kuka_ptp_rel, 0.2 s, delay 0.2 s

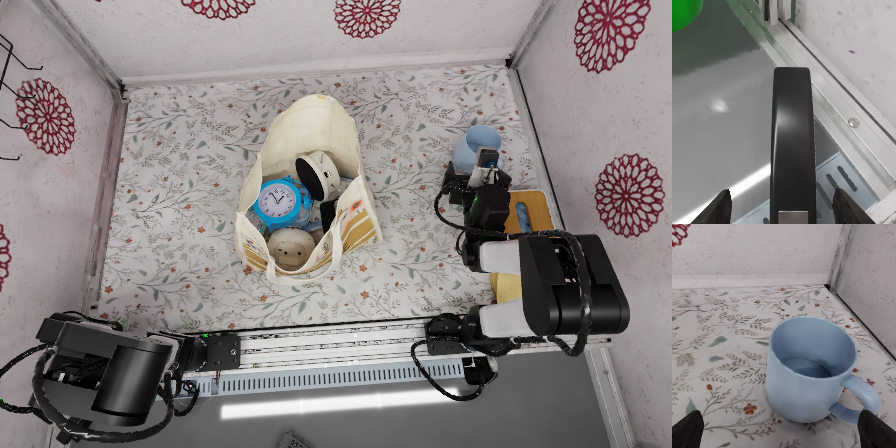R joints -3 91 15 57 8 1, 368 -349 102, 93 -20 -30, -19 -98 5, 94. L joints 73 70 13 -17 -50 -68, -74 499 29, -67 39 -63, 52 86 -1, 62. Camera -9 -17 845, 33 -1 -94, -7 -100 -1

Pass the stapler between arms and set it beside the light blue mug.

L: PTP_REL {A1 -0.02, A2 -0.02, A3 -0.12, A4 0.05, A5 -0.02, A6 -0.03}
L: GRIP(61.5)
